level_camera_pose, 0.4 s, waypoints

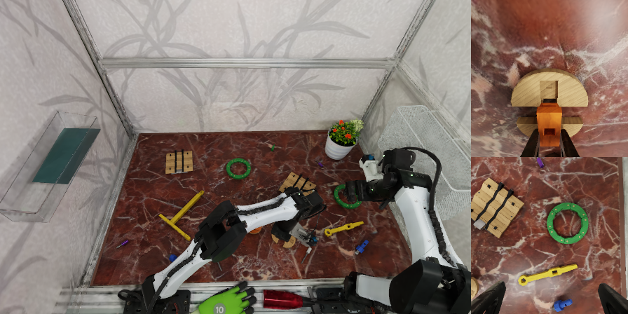R 426 705 417, 0 91 42, 100 -1 1, 93. L 168 860 340, -6 100 4, -49 1 -87, 20. Camera 885, 0 78 63, 100 -1 0
R607676354500591542600499501093 L542715335494600504451501413020

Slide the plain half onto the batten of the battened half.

R607676354500591543600499501093 L544715334493600505451501413017
